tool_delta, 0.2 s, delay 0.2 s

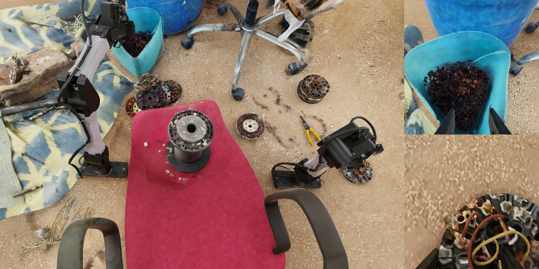R 695 1023 361, 64 77 -3, 4 -7 -100, 60. L -321 750 889, 12 55 82, 99 -1 -13, 34. Camera 1043, 0 90 43, 100 0 0

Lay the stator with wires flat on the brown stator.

R509500488501500503459 L500500500500500500499
